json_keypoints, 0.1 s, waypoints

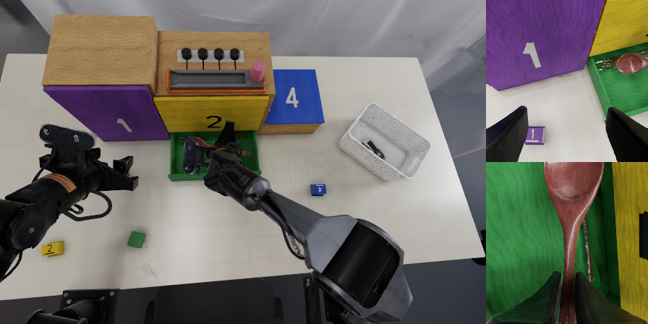R 380 -25 73, 50 -5 -86, 84 -19 50, 10. L 319 205 209, 62 -18 -76, -28 -96 0, 60. Camera 150 -6 707, 29 -10 -95, -5 -99 9
{"right": {"points": [319.5, -18.7, 176.6, 367.3, -21.7, 65.6, 392.6, -27.4, 80.7]}, "left": {"points": [244.6, 226.3, 300.9, 307.6, 166.2, 209.1, 330.2, 243.4, 209.3]}}

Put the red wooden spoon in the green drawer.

{"right": {"points": [326.9, -11.2, 157.4, 380.4, -14.4, 49.6, 397.2, -17.8, 59.9]}, "left": {"points": [244.8, 226.7, 301.2, 307.6, 166.6, 209.3, 330.1, 243.8, 209.4]}}
